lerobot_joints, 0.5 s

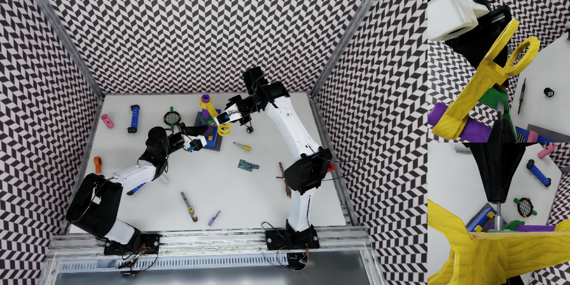R joints 21 116 124 -72 -35 -100, 403 -48 255, 12 65 -75, 75 43 50, 15. L joints -25 91 44 48 35 52, 363 24 250, 49 -87 2, -53 -31 -79, 3. Camera -92 19 943, 49 -3 -87, -3 -100 2
{"right_j1.pos": 20.7, "right_j2.pos": 116.3, "right_j3.pos": 124.0, "right_j4.pos": -71.7, "right_j5.pos": -35.1, "right_j6.pos": -99.5, "right_grip.pos": 16, "left_j1.pos": -25.1, "left_j2.pos": 91.0, "left_j3.pos": 44.3, "left_j4.pos": 48.0, "left_j5.pos": 35.2, "left_j6.pos": 52.1, "left_grip.pos": 3}

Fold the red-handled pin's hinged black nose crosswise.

{"right_j1.pos": 20.4, "right_j2.pos": 116.7, "right_j3.pos": 125.0, "right_j4.pos": -72.3, "right_j5.pos": -34.4, "right_j6.pos": -99.3, "right_grip.pos": 0, "left_j1.pos": -25.3, "left_j2.pos": 92.8, "left_j3.pos": 47.2, "left_j4.pos": 41.6, "left_j5.pos": 35.8, "left_j6.pos": 51.7, "left_grip.pos": 0}
